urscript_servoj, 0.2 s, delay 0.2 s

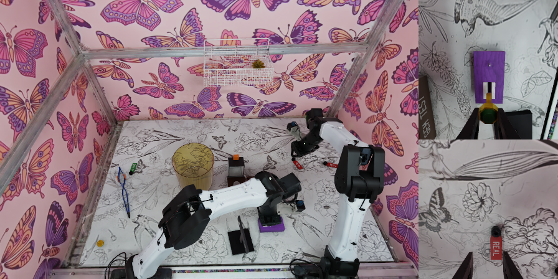R joints -4 125 100 -53 -8 -26, 467 -313 68, 21 13 -97, 40 -92 -3, 32. L joints -66 127 108 -61 4 21, 178 -134 85, 1 -20 -98, -100 -3 0, 21. Camera -117 66 887, 64 0 -77, -2 -100 -2
servoj([-0.0761, 2.1776, 1.7495, -0.9300, -0.1343, -0.4602]) # right
rq_move(167) # right
servoj([-1.1601, 2.2109, 1.8816, -1.0586, 0.0691, 0.3745]) # left
rq_move(198) # left

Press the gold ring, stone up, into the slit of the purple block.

servoj([-0.0765, 2.2217, 1.7845, -0.9551, -0.0894, -0.4906]) # right
servoj([-1.1611, 2.2059, 1.8836, -1.0589, 0.0667, 0.3734]) # left
rq_move(225) # left
